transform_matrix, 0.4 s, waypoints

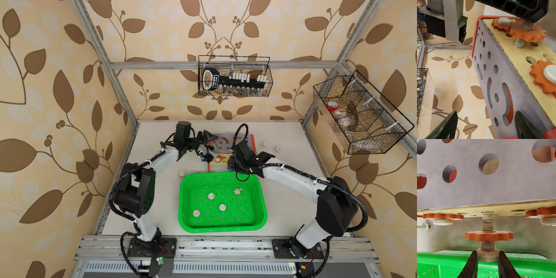R 329 -47 130, 48 27 -84, -8 -94 -34, 24. L 419 42 194, 34 -86 -38, -24 31 -92, 67. Camera -112 57 875, 63 2 -77, 1 -100 -1
right matrix: 0.875 -0.078 0.477 0.329 -0.228 -0.937 0.265 -0.047 0.426 -0.341 -0.838 0.130; gripper: 0.024
left matrix: -0.908 -0.244 0.339 0.419 -0.405 0.315 -0.858 0.042 0.103 -0.917 -0.385 0.194; gripper: 0.067

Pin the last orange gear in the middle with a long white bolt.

right matrix: 0.874 -0.078 0.480 0.337 -0.229 -0.937 0.264 -0.047 0.429 -0.341 -0.836 0.129; gripper: 0.000
left matrix: -0.887 -0.342 0.311 0.413 -0.426 0.346 -0.836 0.049 0.179 -0.874 -0.453 0.166; gripper: 0.068
